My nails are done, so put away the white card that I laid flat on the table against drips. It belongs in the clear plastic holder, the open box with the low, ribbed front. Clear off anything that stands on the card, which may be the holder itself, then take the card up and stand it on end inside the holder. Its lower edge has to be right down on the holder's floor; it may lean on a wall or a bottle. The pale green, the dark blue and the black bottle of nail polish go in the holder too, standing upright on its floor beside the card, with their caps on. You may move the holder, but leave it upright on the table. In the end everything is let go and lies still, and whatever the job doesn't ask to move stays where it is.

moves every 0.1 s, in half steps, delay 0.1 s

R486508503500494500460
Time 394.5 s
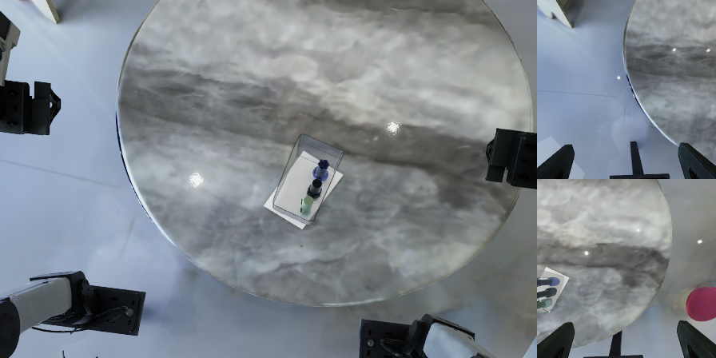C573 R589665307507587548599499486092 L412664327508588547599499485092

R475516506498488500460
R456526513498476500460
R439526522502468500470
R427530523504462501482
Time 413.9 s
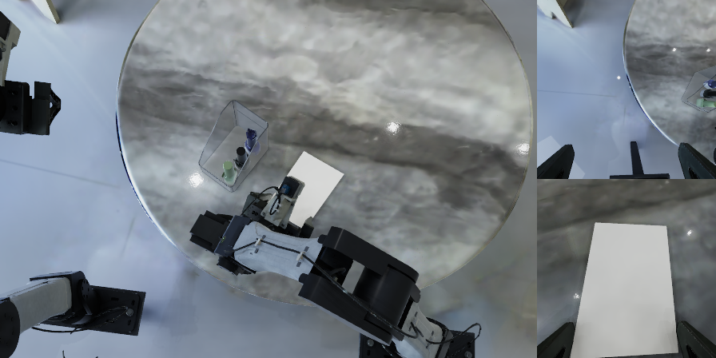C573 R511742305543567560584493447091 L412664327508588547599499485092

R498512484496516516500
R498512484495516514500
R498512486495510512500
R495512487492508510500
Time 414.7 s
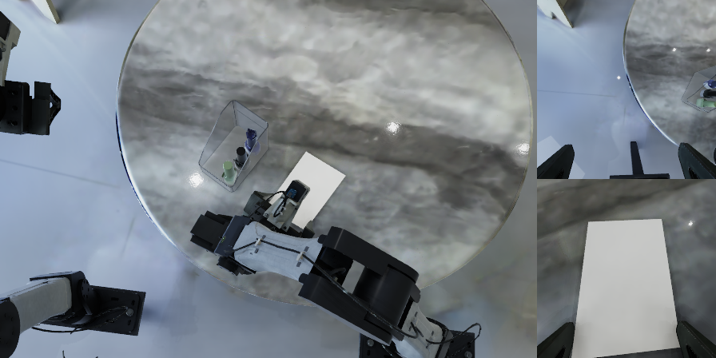C573 R511742305544568559581499441091 L412664327508588547599499485092

R495512487491504506500
R496506493495502503500
R497504495
R497504495
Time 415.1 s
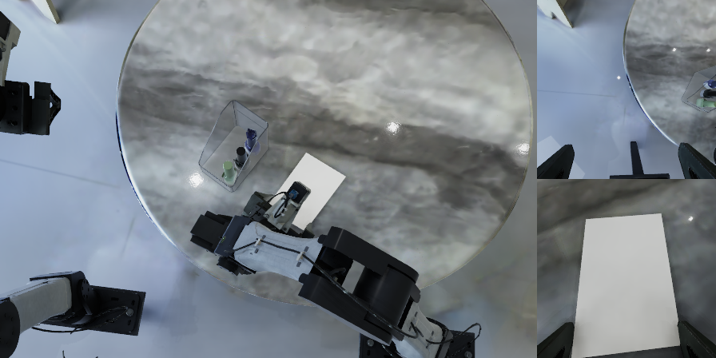C573 R511743304543570557579500439091 L412664327508588547599499485092

R497504495
R497504495
R497504495
R497504497
R497504497
R497504497
R497504497
R497504497
R497504497
R497504497
R497504497
R497504497496498501494
R497504497496498501494
R498504499496498501488
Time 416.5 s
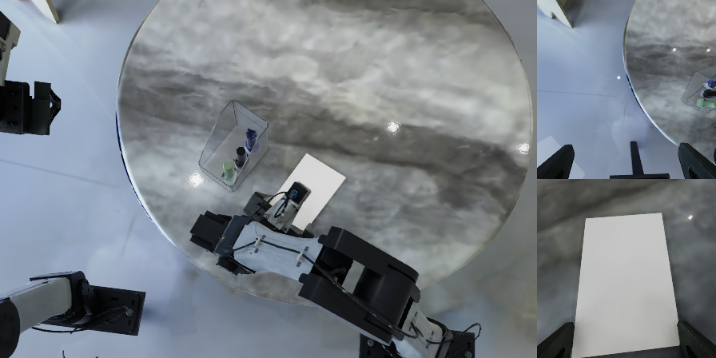C573 R511743304543570557579500439091 L412664327508588547599499485092

R500504498498498500494
R500504498496498501494
R497494497498498500494 L509502502500504498494
R493484498499498502504 L516504504497506497494
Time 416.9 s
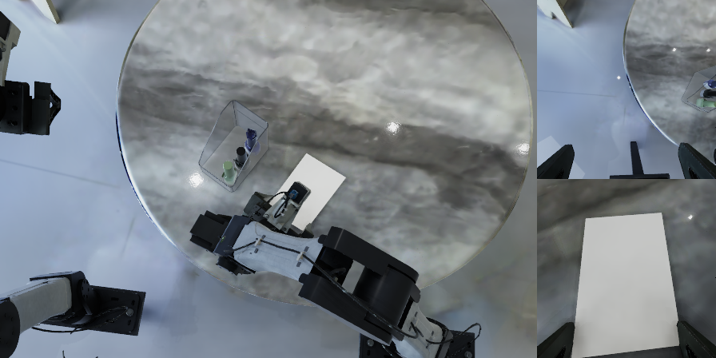C573 R511743304543570556579500439090 L412664327508588547599499485091

R486454495501494506500 L529506507496512493488
R480426493502490508500 L539506509493514489488
R479414497506490509500 L539504507495514489488
R475396508517486508500 L541498508497516488488
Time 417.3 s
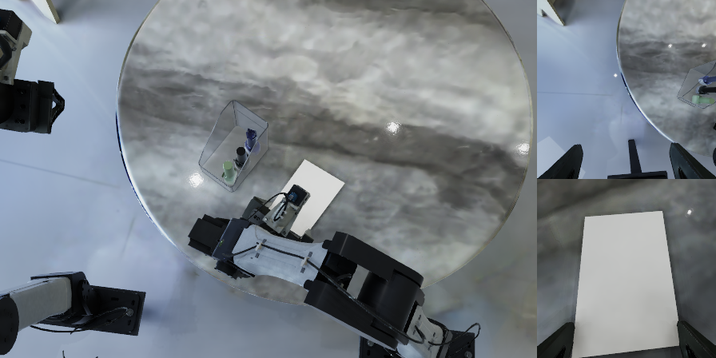C573 R510741300541575552580498440090 L416666328511589544598497481075

R477380514524484506500 L543494508497516488488
R479368514529480507500 L547494507497518486488
R483386521531484507500 L539492507499514488488
R488384518532482504500 L538490505499516488488
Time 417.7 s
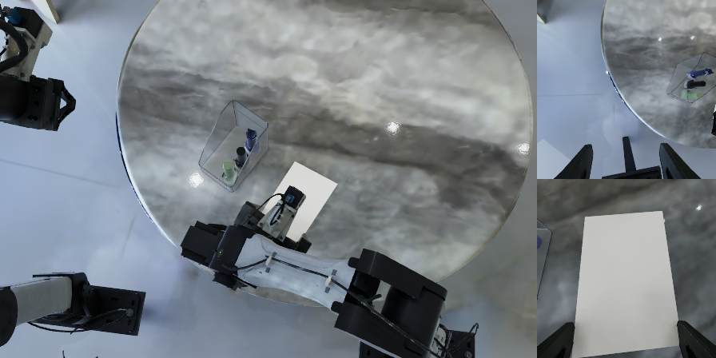C573 R506730296534577554584501445090 L421668329519590539596491474057

R495382514532480502500 L542490504499516488488
R494366510534478506500 L549492504498520486488
R497382519534484504500 L538492503499516488490
R501382518538482503500 L542490502499516488495
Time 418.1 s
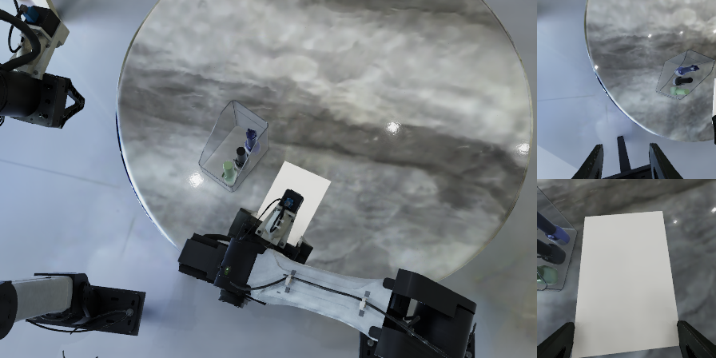C573 R504719291525578558588506453090 L426669329525590535594486468040

R503380514540478502500 L550490502497518486500
R507378511540476502500 L550490502497518486500
R488408519542472504500 L556492500494520483500
R472448530546468501500 L565492496493524481500
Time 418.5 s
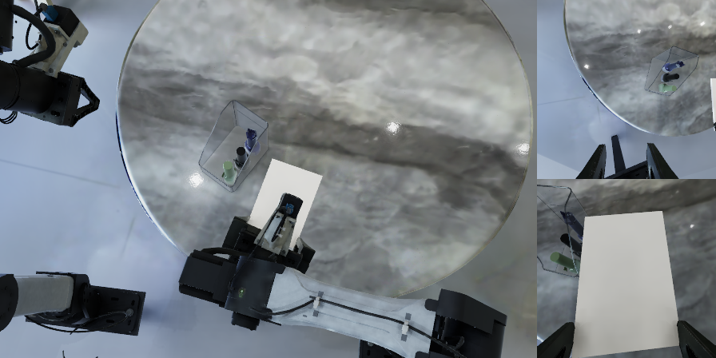C573 R501708288513575564592514464090 L432669329532590529590480462037

R461486535547468496500 L569494495493526479500
R466502537547470490500 L566494493493524479500
R481496540544478487500 L554492494494520483500
R483500537550478485500 L560494491493520481500
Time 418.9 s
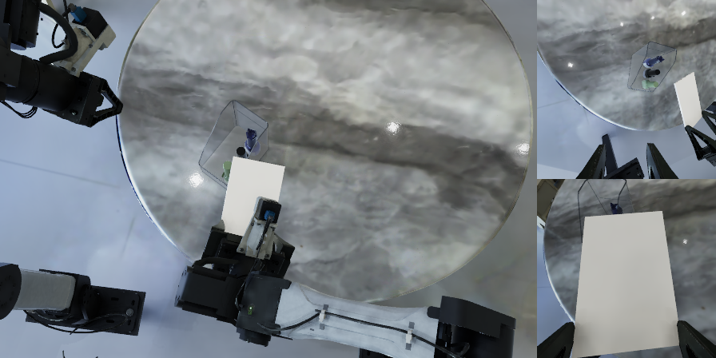C573 R489711289492568573595528484090 L441671328541589519584471454037

R476508537555478488500 L565498488491522480500
R485510529558480485500 L572504484488526478500
R502510524561484480500 L574510483486526477500
R523498519563490480500 L575514479486526477500
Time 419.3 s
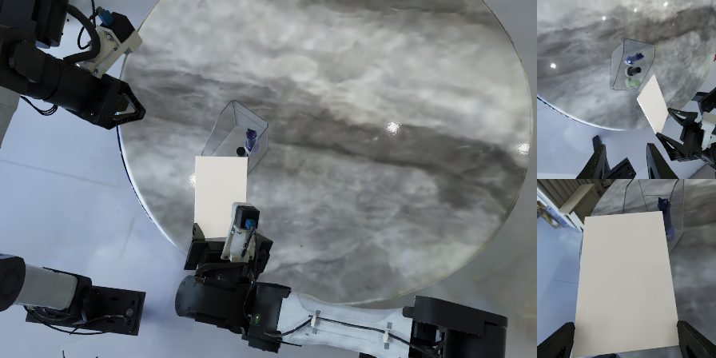C573 R478715291471551581591540507090 L450672327549586509576462448037

R541492516564496477500 L574518475484526477500
R567482512564506477500 L573522471482524478500
R582474508564512477500 L573524469480524478500
R597462506559522479500 L570522468480524478500
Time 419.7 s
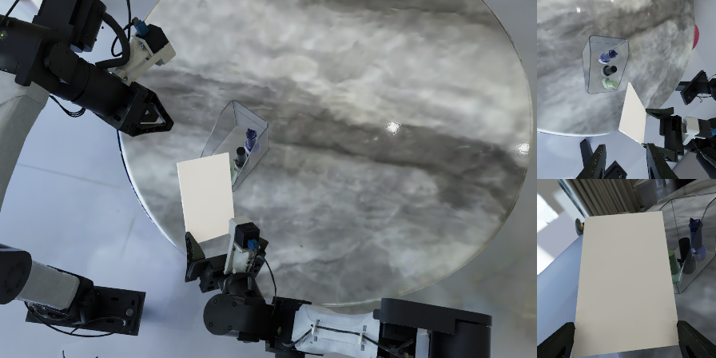C573 R476713290457523587584545530090 L461676323557582496566451443037

R598462510548528479500 L562518470482522478500
R586470513534530479500 L549512475485518481500
R568488516521530478500 L544510477485514483500
R552498518512528481500 L542508477488514485500
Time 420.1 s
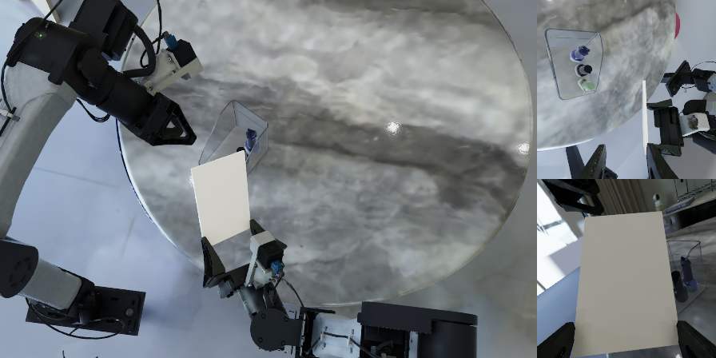C573 R483706288456503590584538539090 L469679319562577484556442441037

R546500517507526486500 L540510478488512485500
R544500518504526491500 L534508481488512486500
R544500518502524493500 L525506485491508488500
R544500518503524495500 L523504486491508490500
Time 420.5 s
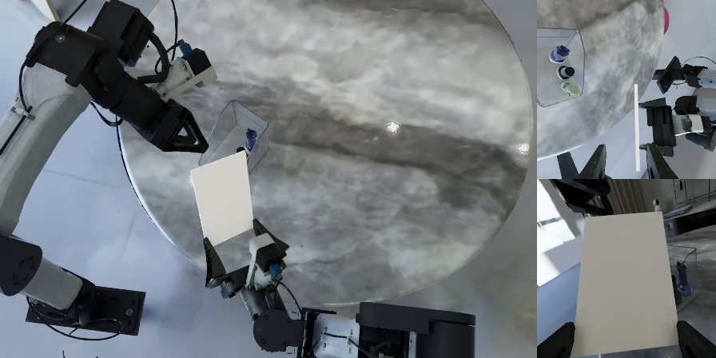C573 R484706288458502591586533539090 L473680316564573477551437441037

R541498516503524497500 L521502486491508490500
R533494514502520500500 L523504486491508490500
R526494512502516501500 L523504486491508490500
R518494508500512502500 L523504486491508490500
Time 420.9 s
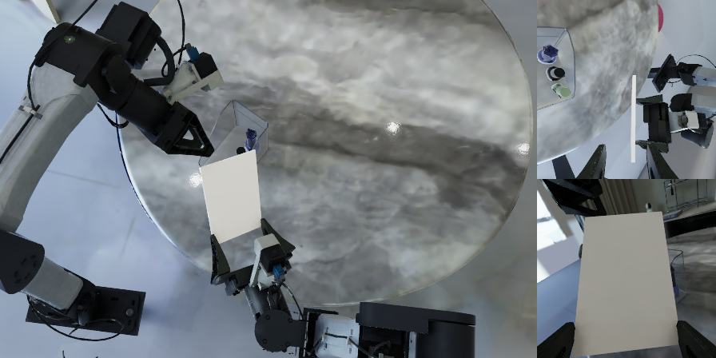C573 R487707289463502593589530535090 L476681315565571473548434442037

R512494505500508502500 L518504489494506491500
R505496503 L515504492496504491500
L511502495496504493500
R498496499 L509500496497504495500
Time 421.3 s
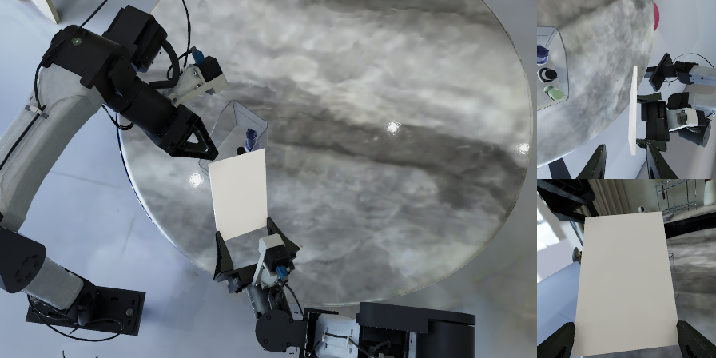C573 R489706290467502595591530531090 L477682314566569471546433442037

R498496499 L509498496497504495500
R498496499 L509498496497504495500
R498496500 L507498496497502495500
R498496500 L503498497
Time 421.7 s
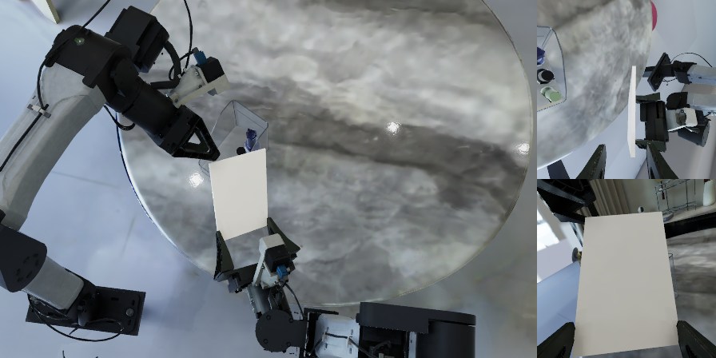C573 R489706290468502595591530530090 L478682313567568470544431442037

hold
hold
hold
hold
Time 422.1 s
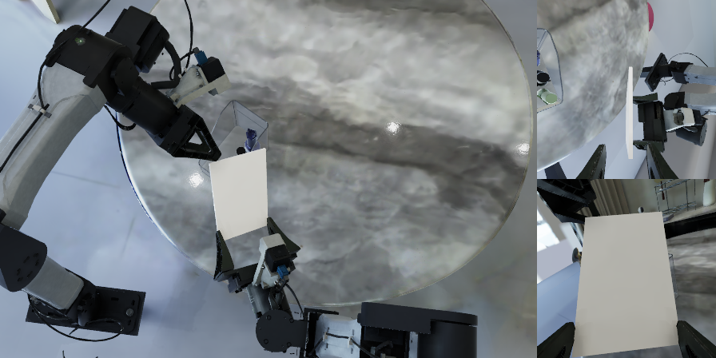C573 R489706290468502595590530530090 L478681313568567469543430442037

hold
L511512495
L520518491502500500500
L524520488
L517512487
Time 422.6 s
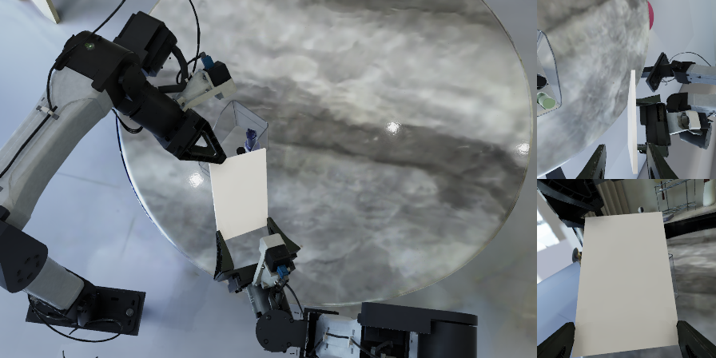C573 R489706290468502595590530530090 L481684313567567469541431441037

L514502488
L512496489504496499500
L510494489
L508492490506496499500
